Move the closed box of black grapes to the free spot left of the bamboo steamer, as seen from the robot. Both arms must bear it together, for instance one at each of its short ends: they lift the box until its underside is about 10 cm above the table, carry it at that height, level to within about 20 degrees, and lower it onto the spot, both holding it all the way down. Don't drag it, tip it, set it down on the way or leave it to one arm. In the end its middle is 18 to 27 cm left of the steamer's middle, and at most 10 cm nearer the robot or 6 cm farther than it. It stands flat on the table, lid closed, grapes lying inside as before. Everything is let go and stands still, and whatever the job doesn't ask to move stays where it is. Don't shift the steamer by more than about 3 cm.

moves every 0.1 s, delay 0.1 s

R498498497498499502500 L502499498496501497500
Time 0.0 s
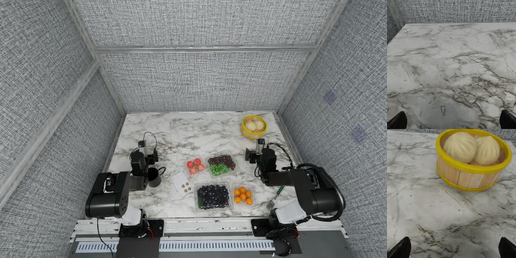C551 R593702375505545589600495497091 L432699371488537592599502512091

R496495495495498503500 L504498495492502495500
R490489482488496508500 L511485486488502491500
R484481472483495512500 L518472479487502488500
R476472460481494516500 L524468463486499487500
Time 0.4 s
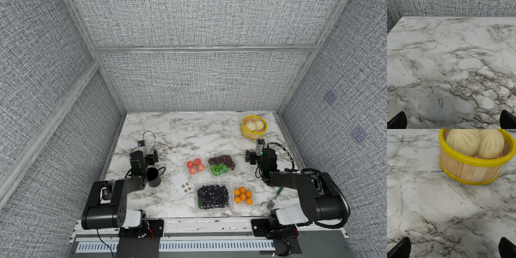C551 R592700372502550586600497500091 L433696369490543590599499512091

R472475449478494517500 L529476449483497487500
R469486439475494518500 L534491438481496486500
R466492434473493518500 L533498434481495486500
R466497433473494518500 L533503434483494486500
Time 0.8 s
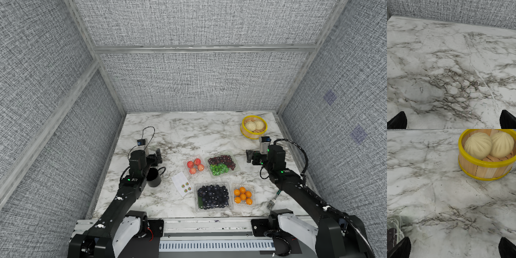C551 R585687361488558580599512506091 L446681356500548588599486508091

R467497433474494518500 L531502436485492487500
R468498433476495518500 L530502440487491486500
R468498433477495518500 L528499443489490486500
R469498434477496518500 L529503446490489488500
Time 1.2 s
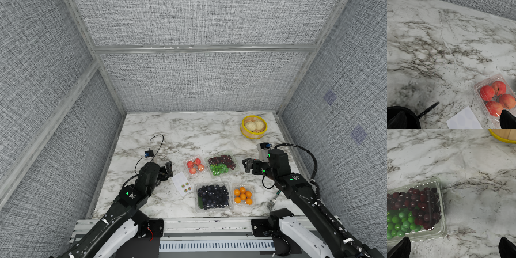C551 R574684343472570566595530510091 L464678336514557581596471504091

R469497436478497518500 L531507448490489490500
R470499438478497518500 L533506449492489490500
R471500439478498518500 L534502451493489488500
R476504444479500515500 L535498453495490486500
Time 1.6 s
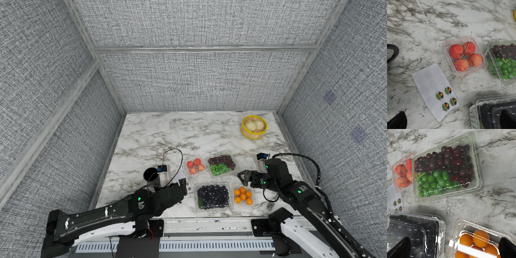C551 R563684324454574550588547510091 L482682316525566571593463502091

R479508448480501513500 L535495456496491484500
R484510458483502510500 L529496464498492487500
R489511467486502507500 L524497470498493490500
R492506480490503505500 L513494483499494492500
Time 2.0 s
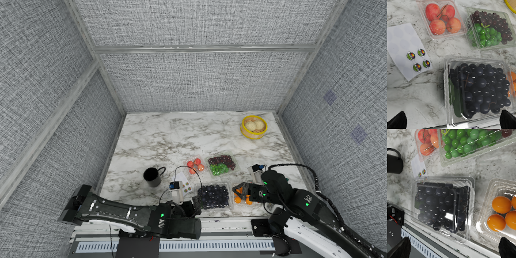C551 R554684308440573534579561508091 L497684298531569566589455505091

R493500489494501503500 L506494492499496494500
R497499496496502502500 L499494500501497496500
L497494502502498498500
L497494503503499499500
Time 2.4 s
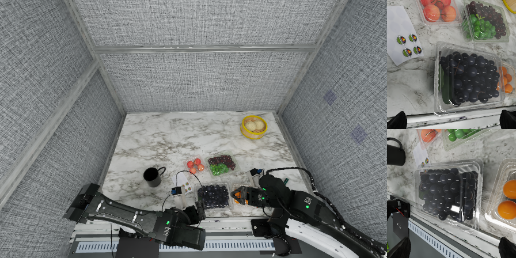C551 R552685304438573528577564504091 L500684294534569564586450509091

L497494503503499500500
L496495504503499500500
L496495504503499500500
L496495504503499501500
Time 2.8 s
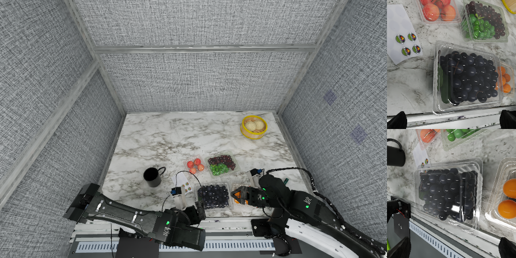C551 R552685304438573528577564503091 L500684294534569564585449509091

L497496503503499501500
L498498502
L499498501
hold
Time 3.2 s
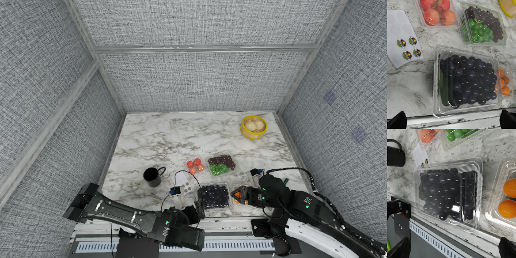C551 R552685304438573528577564502091 L499683295534567566585448509091

hold
hold
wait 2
R495504504 L506504502499501496500
R490510508501500501500 L512507505499502492500
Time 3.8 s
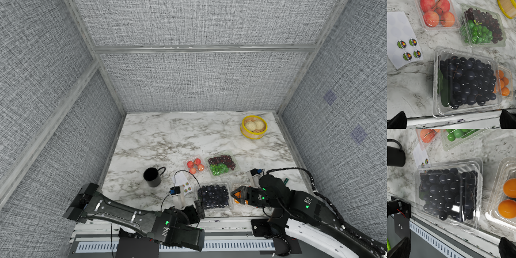C551 R552685304438573528577564503091 L499682295534567566585448509091

R483520513502499502484 L520516511498503486500
R479532517502499502484 L525523517498504482500
R480539516501499502489 L525535519499505487500
R481538516502500502500 L526542518499506491500
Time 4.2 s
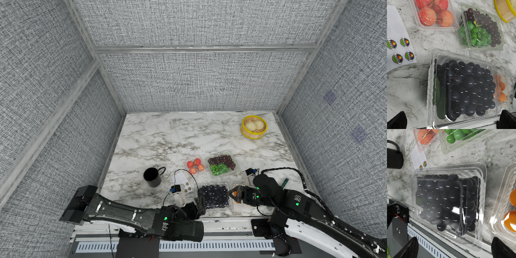C551 R548692307438573528577564503076 L502689300539563567580440510091

R483530513503500502495 L524537514499506495492
R485524511503501501495 L521530511499505496492
R489517508502501501490 L519516507499505495478
R493514506501502501492 L515511505499504496482
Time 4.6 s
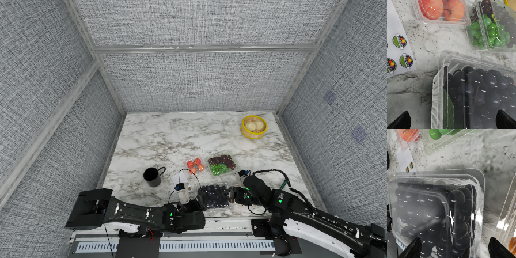C551 R544702309439574527578563503068 L505701306539563567580440509079

R492506504501501503490 L515503501498504493483
R490499502502498506494 L516500497498505492491
R487492500502497508500 L519493494497505490495
R484485499502495510500 L523486492496506487500
